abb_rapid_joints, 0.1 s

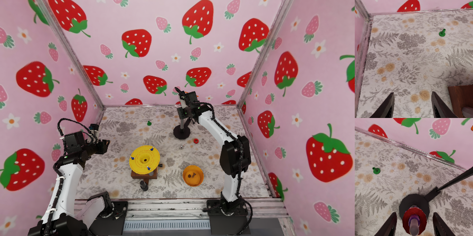R joints 25 108 98 -34 0 0, 480 -92 235, 66 29 -69, 40 -91 0, 51. L joints 18 55 46 -35 17 16, 289 345 206, 75 -8 -66, -10 -99 0, 51. Camera -126 -56 898, 64 0 -77, -1 -100 -1
T_ROB_R: MoveAbsJ [24.7,107.8,98.2,-34.2,0.2,0.1], vmax, fine, tool0;
T_ROB_R: g_MoveTo 50.7;
T_ROB_L: MoveAbsJ [17.7,55.1,45.9,-35.0,17.0,16.4], vmax, fine, tool0;
T_ROB_L: g_MoveTo 51.3;

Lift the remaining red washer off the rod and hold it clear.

T_ROB_R: MoveAbsJ [24.6,108.2,97.1,-34.1,0.4,-0.2], vmax, fine, tool0;
T_ROB_R: g_MoveTo 43.8;
T_ROB_L: g_MoveTo 52.2;
